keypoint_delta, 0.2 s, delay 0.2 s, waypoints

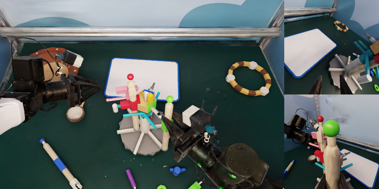R 72 460 230, -62 3 78, 78 -1 62, 18. L -143 532 374, 85 34 40, 51 -40 -76, 32. Camera 703, 1 84 54, 100 -1 0

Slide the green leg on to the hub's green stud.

R500498501514500510486500488 L499500501504498494500502502
